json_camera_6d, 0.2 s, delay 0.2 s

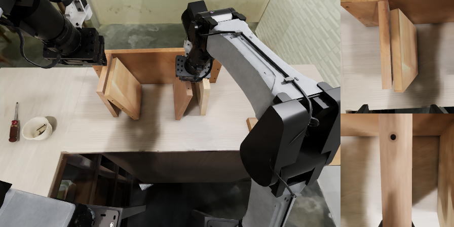R 53 -117 548, -17 22 96, 99 4 16, 19. L -198 -132 404, 1 10 99, 100 3 -2, 59. Camera 578, -1 -48 -88
{"right": {"position": [0.053, -0.117, 0.548], "rotation": [0.005, -0.975, 0.224, 0.986, 0.042, 0.161], "gripper": 0.019}, "left": {"position": [-0.198, -0.132, 0.404], "rotation": [0.032, -0.995, 0.100, 0.999, 0.030, -0.016], "gripper": 0.059}}

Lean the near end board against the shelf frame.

{"right": {"position": [0.055, -0.116, 0.550], "rotation": [0.003, -0.973, 0.231, 0.987, 0.040, 0.154], "gripper": 0.035}, "left": {"position": [-0.198, -0.132, 0.404], "rotation": [0.031, -0.995, 0.098, 0.999, 0.030, -0.016], "gripper": 0.060}}
